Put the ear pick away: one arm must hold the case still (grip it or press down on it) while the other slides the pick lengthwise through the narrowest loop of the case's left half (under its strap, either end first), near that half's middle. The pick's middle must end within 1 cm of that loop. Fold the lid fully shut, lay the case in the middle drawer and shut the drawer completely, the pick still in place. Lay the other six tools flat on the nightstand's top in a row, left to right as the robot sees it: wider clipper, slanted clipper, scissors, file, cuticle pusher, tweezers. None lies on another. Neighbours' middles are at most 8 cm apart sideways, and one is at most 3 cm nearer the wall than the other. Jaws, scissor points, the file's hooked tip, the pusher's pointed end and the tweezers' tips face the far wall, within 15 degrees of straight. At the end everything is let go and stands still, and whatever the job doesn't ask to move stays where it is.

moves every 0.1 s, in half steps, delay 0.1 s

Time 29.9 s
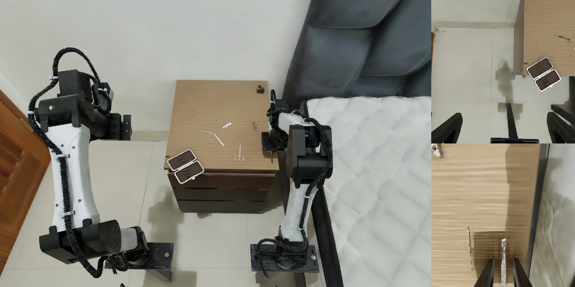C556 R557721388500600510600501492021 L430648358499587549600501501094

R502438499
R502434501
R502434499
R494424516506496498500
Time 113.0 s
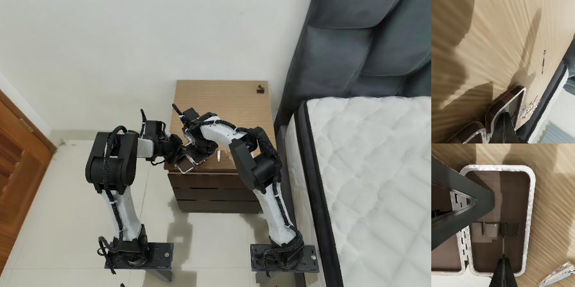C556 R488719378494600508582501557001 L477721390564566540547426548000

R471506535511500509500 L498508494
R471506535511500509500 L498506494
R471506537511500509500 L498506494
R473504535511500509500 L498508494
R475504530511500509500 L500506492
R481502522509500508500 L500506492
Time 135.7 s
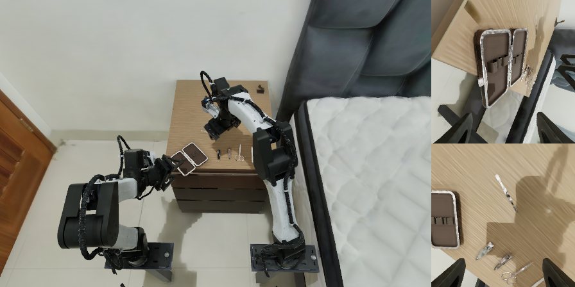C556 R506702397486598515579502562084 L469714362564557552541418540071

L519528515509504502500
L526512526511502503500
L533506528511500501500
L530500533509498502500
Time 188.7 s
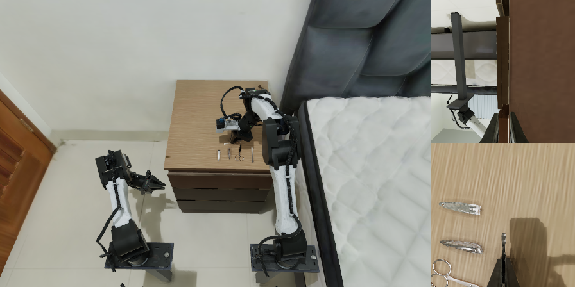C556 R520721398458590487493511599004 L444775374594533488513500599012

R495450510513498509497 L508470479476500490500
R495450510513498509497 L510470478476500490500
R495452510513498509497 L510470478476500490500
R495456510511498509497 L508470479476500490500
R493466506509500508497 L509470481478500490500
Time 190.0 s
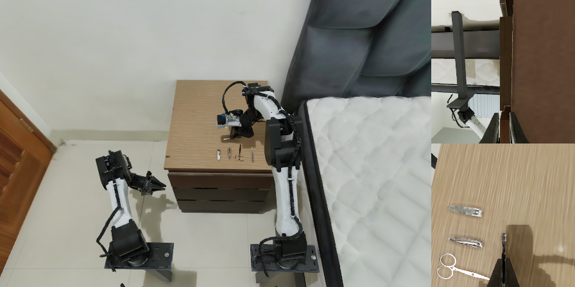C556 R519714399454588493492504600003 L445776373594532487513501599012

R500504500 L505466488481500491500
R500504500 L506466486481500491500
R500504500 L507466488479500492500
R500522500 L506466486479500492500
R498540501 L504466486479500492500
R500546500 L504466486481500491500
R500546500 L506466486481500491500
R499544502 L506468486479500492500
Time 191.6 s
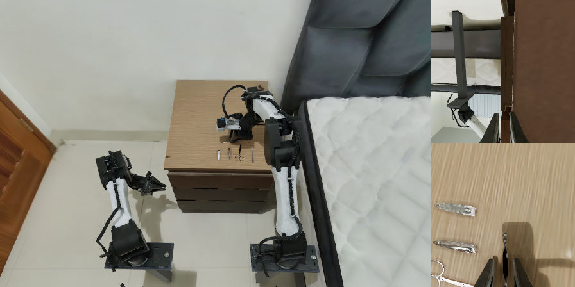C556 R519720399454588494492503600021 L445776373594532487513501599012

R500514500 L505468488481500491500
R502510501 L505466488481500491500
R502510501 L507468488481500491500
R502510499 L506468486479500492500
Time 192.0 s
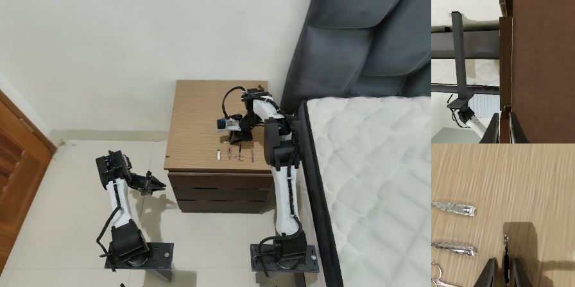C556 R519721399453588493492504600021 L445776373594532487513501599012

R504510499 L506468486479500492500
R504486499 L506468486479500492500
R504464499 L506468486479500492500
R503450497 L506468486479500492500
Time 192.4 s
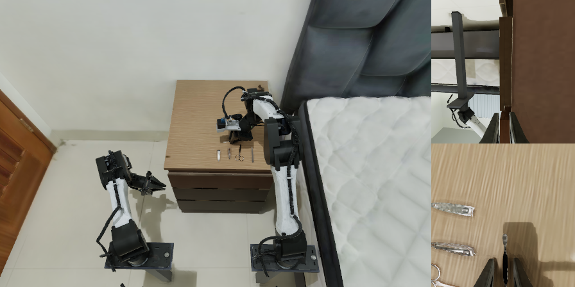C556 R519721400453588493492504600021 L445776373594532487513501599012

R504438493 L506468486479500492500
R504434491 L506468486479500492500
R503436489 L508468485481500491500
R501434489503514497500 L506468486479500492500
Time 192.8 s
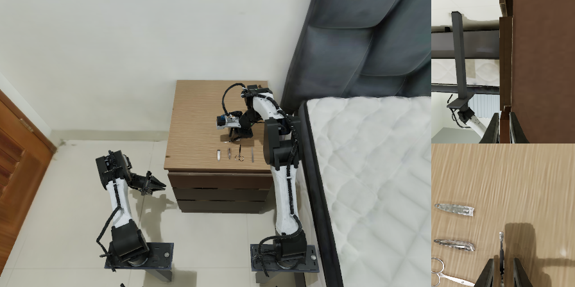C556 R519717401454588492492504600021 L445776373594532487513501599012

R502432491509530495500 L506468486481500491500
R504432493512552492500 L506468486481500491500
R501416510521566492500 L508468485479500492500
R494408531526580490500 L508468485479500492500
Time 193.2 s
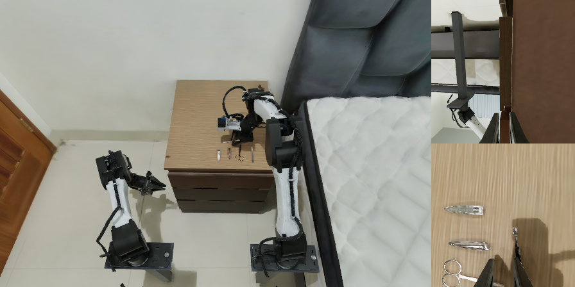C556 R521718396457590493507511599021 L445776373594532487513501599012

R493412540526590488500 L506468486481500491500
R494426537519600488500 L506468486481500491500
R500432535513610488500 L506470486481500491500
R504434534507620490500 L506470486481500491500
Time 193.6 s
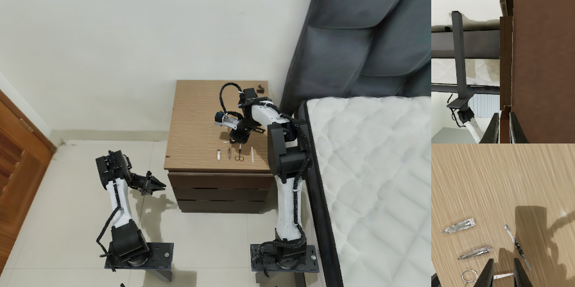C556 R519714395467594510547507588021 L445776373594532487513501599012

R509432533505630490500 L506470486481500491500
R512432528500638492500 L506470486481500491500
R513432523496644495500 L508470485481500491500
R513430523492648500500 L506470486481500491500
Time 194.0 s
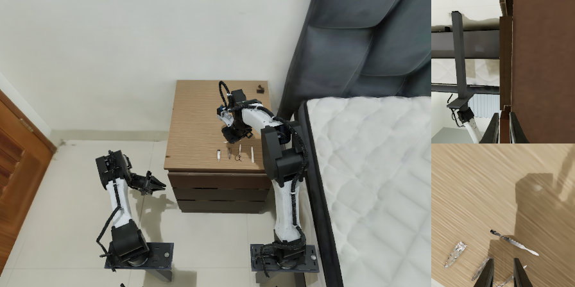C556 R517713396485597518588505547021 L445776373594532487513501599012

R515446516484648502500 L506470486481500491500
R518474499473648508505 L506470484481500491500
R520490484465646510505 L508470485481500491500
R518492476463644515500 L508472485481500491500
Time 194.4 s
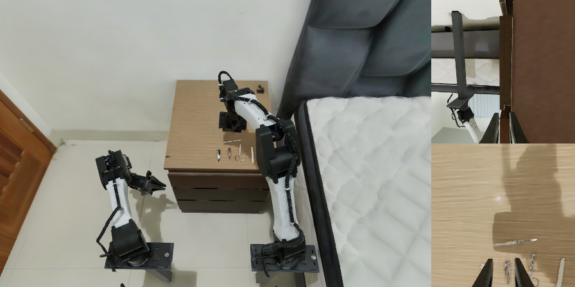C556 R516708402493598516597510480025 L445776373594532487513501599012

R514486477465642516500 L506472486481500491500
R510486478467642522500 L506472486481500491500
R508490477468642526500 L506472486481500491500
R510502478469630523500 L506472486481500491500
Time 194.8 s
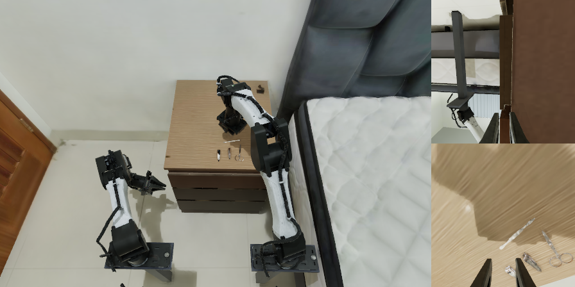C556 R515711402492600504563508422026 L445776373594532487513501599012

R506514484472616518500 L506472486479500492500
R501504487481580512500 L506472486481500491500
R497492490488548508500 L506472486481500491500
R498478492495524505500 L506472486481500491500
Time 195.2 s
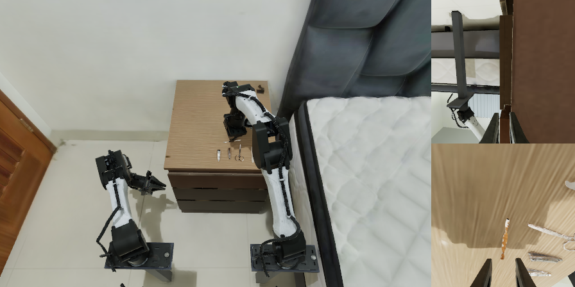C556 R517716401485599497516499401026 L445776373594532487513501599012

R501470496499512504500 L508472485479500492500
R503470495501508502500 L508472483479500492500
R503472497 L508472483478500490500
R505472496 L508472483479500492500
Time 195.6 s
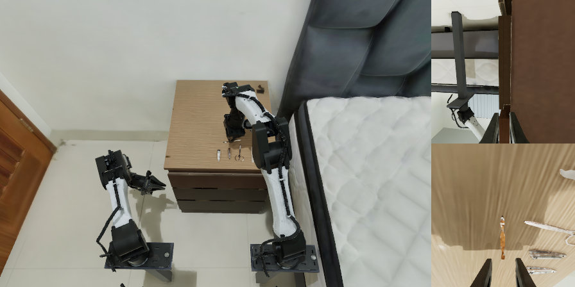C556 R516716401483599496509498400026 L444775373594532487513501599012

R503472497 L508472483478500490500
R502474499 L510472478476500490500
R501474502 L508472479476500490500
R499474504507498502500 L510472478476500490500
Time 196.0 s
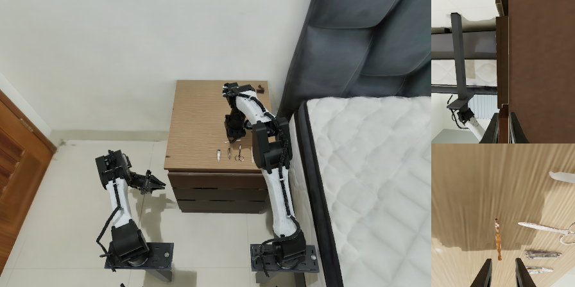C556 R517716400484599494507495400026 L444775374594533488513500599012

R499476504507498502500 L508472479476500490500
R499482504 L510472478476500490500
R499494502 L508472479476500490500
R500506500 L508472479476500490500
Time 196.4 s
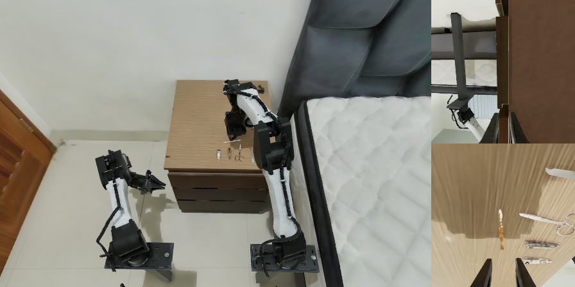C556 R517712401483598498507499400026 L444775374594532488513500599012

R500510500 L508472479478500490500
R500510500 L508472479478500490500
R500510500 L508472479478500490500
R500510500 L509472481478500490500
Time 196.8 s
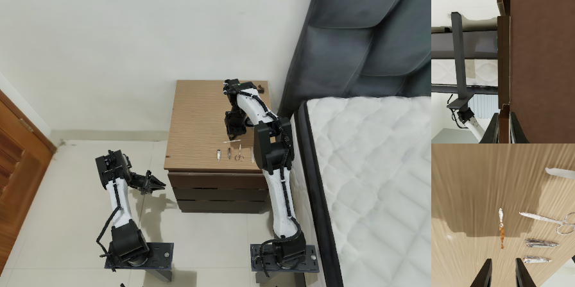C556 R517712401483598498507499400026 L444775374594532487513500599012

R500510500 L510470483478500490500
R500510500 L508470483478500490500
R500510500 L508470483478500490500
R500510500 L507470481478500490500
R501524502498498499500 L508470483478500490500
R503536503498496499500 L508470483478500490500
R503538503 L508470483478500490500
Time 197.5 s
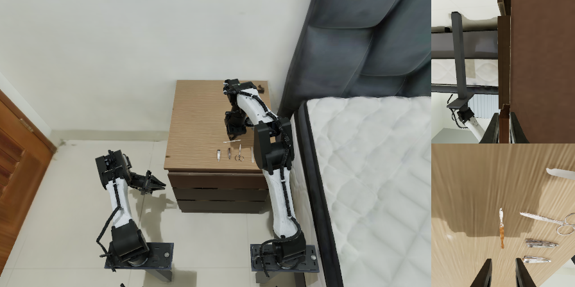C556 R517712401483598498508499400026 L444775374594532487513500599012

R503546503 L508470483478500490500
R502552499495498497500 L510470483478500490500
R502554499493498498500 L509470481478500490500
R502552499495498497500 L509468481478500490500
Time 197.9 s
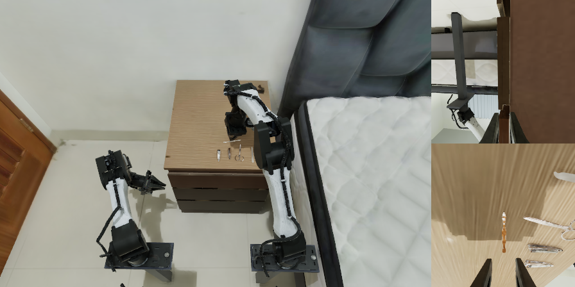C556 R517714401482598498509500400026 L444776374594532487513500599012

R502548499 L507468481478500490500
R500544500 L509468481478500490500
R500544500 L509468481478500490500
R502546499 L507468481478500490500
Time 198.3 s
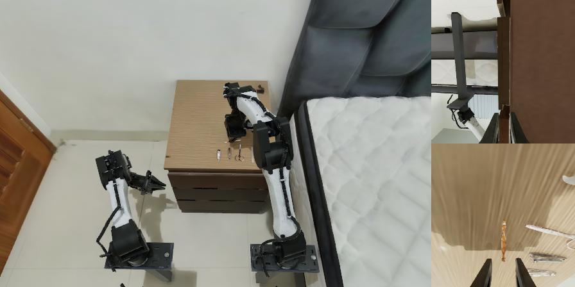C556 R517717401483598498510500401026 L444776374594532487513500599012

R501542498 L507468481478500490500
R501538498 L508468483478500490500
R501532498 L510468483476500490500
R501532498 L508468483476500490500
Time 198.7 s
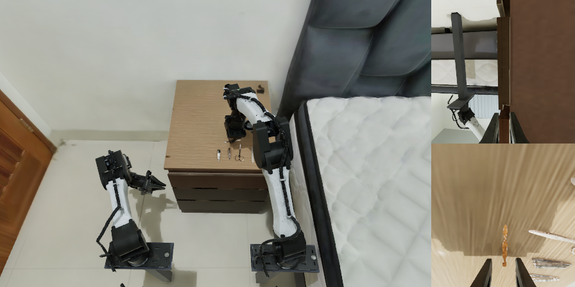C556 R517719402482598498510500401026 L444776374594532487513500599012

R503532495495500497500 L508468483476500490500
R503532495495500497500 L508468483476500490500
R503528495495500497500 L508466483476500490500
R501516498 L508466485478500490500
